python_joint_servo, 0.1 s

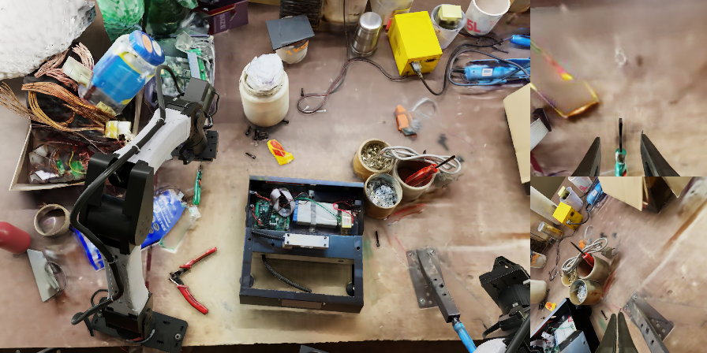R joints -51 70 63 -47 -37 0, 270 -402 234, 77 1 -64, -39 -79 -48, 0. L joints -1 118 84 -52 -1 -13, 402 227 30, 9 1 -100, 22 -98 1, 34. Camera 19 -42 1019, 35 10 -93, 27 -96 0
right.servo_j([-0.895, 1.224, 1.106, -0.819, -0.642, -0.008])
right.gripper.move(0.000)
left.servo_j([-0.015, 2.057, 1.473, -0.902, -0.009, -0.231])
left.gripper.move(0.034)

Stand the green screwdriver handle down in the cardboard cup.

left.servo_j([-0.014, 2.107, 1.462, -0.885, -0.007, -0.224])
left.gripper.move(0.033)
